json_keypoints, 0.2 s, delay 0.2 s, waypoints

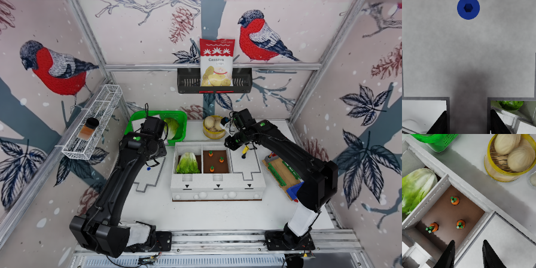R 388 -64 215, 39 34 -85, 63 -77 -2, 33. L 300 279 268, 47 17 -87, 35 -94 0, 46. Camera -113 78 878, 65 -1 -76, -1 -100 0
{"right": {"points": [340.8, -104.4, 317.0, 371.5, -43.1, 215.0, 404.8, -84.0, 214.1]}, "left": {"points": [243.8, 258.5, 372.2, 311.4, 248.4, 268.3, 288.6, 309.8, 268.1]}}

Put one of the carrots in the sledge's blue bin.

{"right": {"points": [352.2, -48.7, 286.3, 375.9, 3.7, 177.7, 409.0, -37.7, 177.8]}, "left": {"points": [244.3, 258.4, 372.9, 303.3, 269.4, 268.6, 296.3, 288.2, 268.5]}}
